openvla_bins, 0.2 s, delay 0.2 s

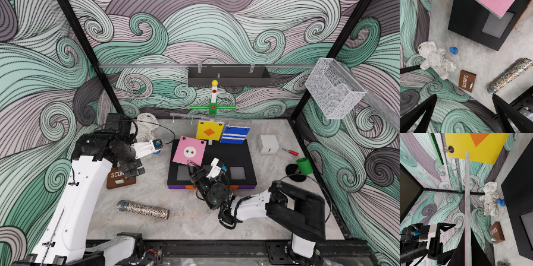R -40 122 668, -53 -72 45, -2 54 84, 5. L -237 93 616, -3 26 97, 37 90 -23, 96. Camera 792, 0 -65 -76

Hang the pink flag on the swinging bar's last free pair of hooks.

127 121 135 127 128 128 0 128 128 128 127 128 128 255
